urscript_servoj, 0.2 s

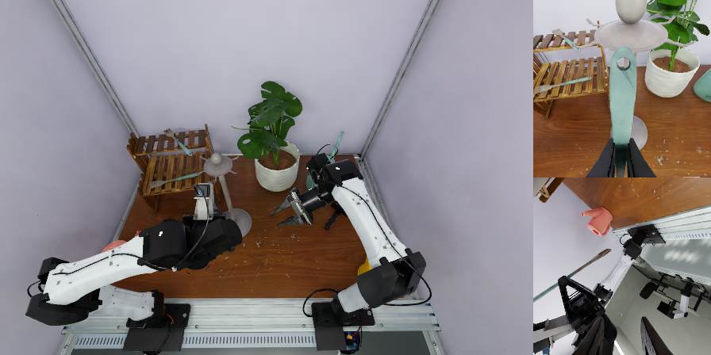R joints 17 87 93 -92 -61 57, 198 -88 318, -23 84 -48, -70 -49 -52, 34. L joints -73 77 88 -73 -61 -56, 219 96 346, 90 3 -43, 2 -100 -5, 11. Camera -108 -62 892, 62 0 -78, -1 -100 -1
servoj([0.2906, 1.5147, 1.6277, -1.6132, -1.0695, 1.0035]) # right
rq_move(161) # right
servoj([-1.2691, 1.3441, 1.5379, -1.2697, -1.0724, -0.9729]) # left
rq_move(223) # left

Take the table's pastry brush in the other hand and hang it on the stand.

rq_move(160) # right
servoj([-1.2433, 1.3245, 1.4940, -1.1628, -1.0239, -0.9085]) # left
rq_move(255) # left
